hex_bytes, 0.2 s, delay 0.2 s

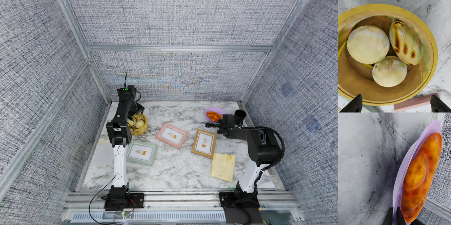R 372 839 605, 7 66 75, 4 -76 65, 5. L -225 768 616, 7 99 9, 66 -12 74, 78. Camera 886, 0 76 65, 100 0 0

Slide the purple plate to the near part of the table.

8228CC7137CA81A7F2FFF7FF7FA7FC7FB8048012EA
